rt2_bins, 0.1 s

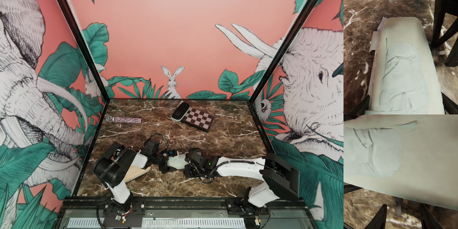R 163 -21 23, 21 33 -92, 16 -94 -30, 46. L 222 58 14, 8 -82 -57, -99 -11 1, 80. Camera -129 87 894, 63 -2 -78, 0 -100 2

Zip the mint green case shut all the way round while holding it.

0 128 128 128 128 127 129 129 128 127 129 125 127 126 147
